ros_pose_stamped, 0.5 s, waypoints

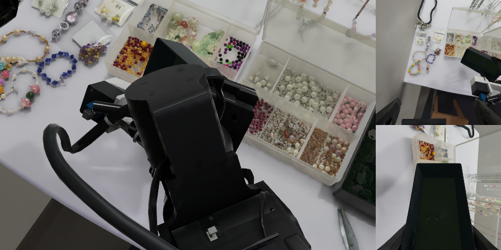R 318 -22 131, 69 20 -70, 72 -15 67, 71. L 277 165 318, 47 -2 -88, -2 -100 2, 92. Camera 132 -65 606, 32 10 -94, 31 -95 0
right_pose: {position: {x: 0.3184, y: -0.0217, z: 0.1310}, orientation: {x: 0.672, y: 0.629, z: 0.349, w: 0.175}}
right_gripper: {position: 0.0713}
left_pose: {position: {x: 0.2771, y: 0.1654, z: 0.3185}, orientation: {x: 0.970, y: -0.008, z: 0.242, w: 0.010}}
left_gripper: {position: 0.0918}

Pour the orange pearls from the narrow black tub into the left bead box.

right_pose: {position: {x: 0.2865, y: 0.0259, z: 0.0994}, orientation: {x: 0.754, y: 0.535, z: 0.381, w: -0.006}}
right_gripper: {position: 0.0607}
left_pose: {position: {x: 0.2772, y: 0.1655, z: 0.3188}, orientation: {x: 0.970, y: -0.007, z: 0.242, w: 0.010}}
